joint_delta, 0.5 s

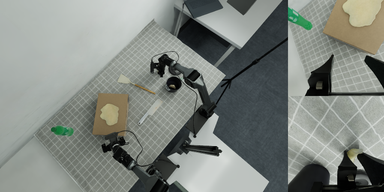R joints -5 133 -106 1 67 -46, 464 -324 17, 0 0 -100, 68 -73 0, 34. L joints 6 81 -55 -1 40 35, 343 326 154, 46 4 -89, -42 -87 -26, 91. Camera 184 188 1273, 18 -20 -96, -74 -67 0

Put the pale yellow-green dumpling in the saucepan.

R500500500500500500484 L500500500500500500502
